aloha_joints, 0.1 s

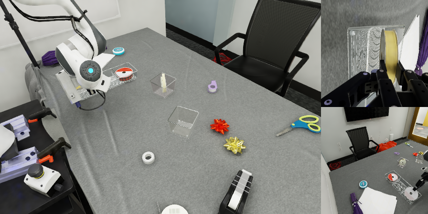R joints 17 24 -18 -143 86 121 -78, 400 149 76, 4 78 -63, 1 63 78, 20. Camera 261 -722 632, 40 62 -68, 81 -58 -5
[0.293, 0.425, -0.312, -2.501, 1.495, 2.110, -1.359, 0.22]

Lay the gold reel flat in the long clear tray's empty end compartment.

[0.289, 0.436, -0.307, -2.492, 1.495, 2.097, -1.348, 0.00]
